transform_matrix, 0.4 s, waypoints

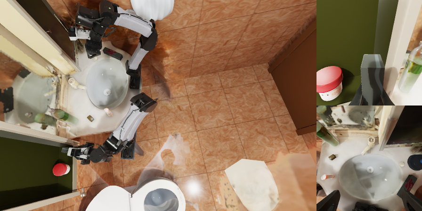R 192 -183 348, 58 14 -81, 22 -97 -1, 92. L 237 317 211, 99 -9 -7, -9 -99 9, 19. Camera -188 382 1058, 2 -35 -94, -100 -4 0
right matrix: 0.787 0.224 0.576 0.192 0.175 -0.975 0.140 -0.183 0.592 -0.009 -0.806 0.348; gripper: 0.092
left matrix: 0.074 -0.088 0.993 0.237 0.082 -0.992 -0.094 0.317 0.994 0.088 -0.066 0.211; gripper: 0.019

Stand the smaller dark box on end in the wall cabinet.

left matrix: 0.003 -0.099 0.995 0.244 0.028 -0.995 -0.099 0.316 1.000 0.028 -0.001 0.223; gripper: 0.013
